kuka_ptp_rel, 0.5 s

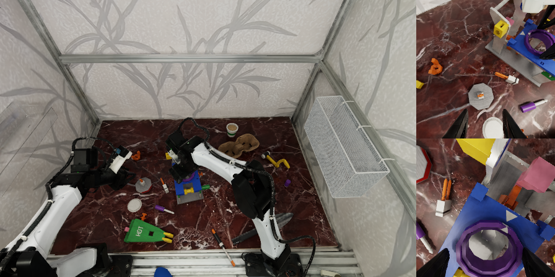R joints 45 120 102 -57 0 2, 331 24 107, 19 19 -96, 68 -73 -1, 87. L joints 3 65 47 -36 28 29, 294 234 170, 54 -45 -71, -61 -79 5, 40. Camera -121 -72 892, 63 0 -78, -1 -100 0

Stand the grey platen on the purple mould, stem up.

R: PTP_REL {A1 -4.44, A2 -17.23, A3 -18.58, A4 8.77, A5 -1.47, A6 -3.86}
R: GRIP(86.3)
L: PTP_REL {A1 -6.95, A2 10.72, A3 4.74, A4 -3.29, A5 -10.60, A6 -7.02}
L: GRIP(39.0)
